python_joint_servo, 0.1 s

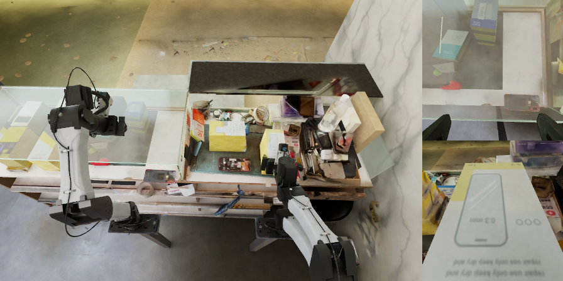R joints 9 44 12 3 10 5, 281 -296 108, 88 -4 -46, -4 -100 0, 92. L joints 13 76 99 -83 6 11, 274 360 314, 50 2 -86, 2 -100 -1, 92. Camera -178 -28 940, 54 2 -84, 3 -100 -1
right.servo_j([0.155, 0.761, 0.211, 0.057, 0.171, 0.092])
right.gripper.move(0.092)
left.servo_j([0.229, 1.329, 1.729, -1.454, 0.098, 0.187])
left.gripper.move(0.092)

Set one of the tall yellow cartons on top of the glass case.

right.servo_j([0.154, 0.762, 0.211, 0.057, 0.168, 0.092])
right.gripper.move(0.089)
